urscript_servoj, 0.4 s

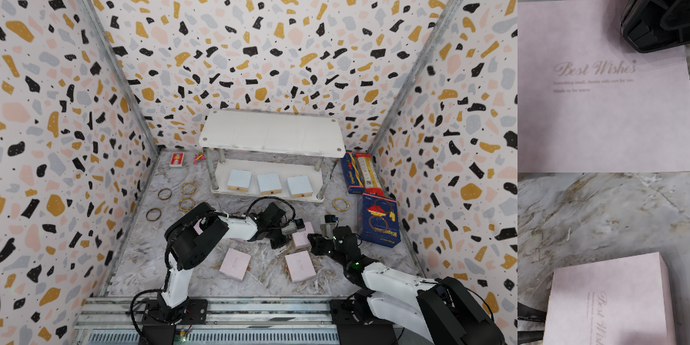R joints 24 63 6 21 -8 28, 246 -167 51, 68 45 -58, 19 -87 -46, 2. L joints -50 115 60 1 19 25, 254 -85 21, 11 -65 -75, -99 -16 -1, 9. Camera -117 52 870, 64 -2 -77, -1 -100 2
servoj([0.4197, 1.1078, 0.1111, 0.3637, -0.1386, 0.4948]) # right
rq_move(249) # right
servoj([-0.8740, 2.0022, 1.0494, 0.0157, 0.3310, 0.4321]) # left
rq_move(231) # left

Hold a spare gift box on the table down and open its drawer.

servoj([0.4170, 1.1166, 0.0957, 0.2815, -0.1265, 0.4955]) # right
rq_move(247) # right
servoj([-0.7688, 1.8325, 0.8069, 0.0579, 0.3891, 0.5161]) # left
rq_move(255) # left
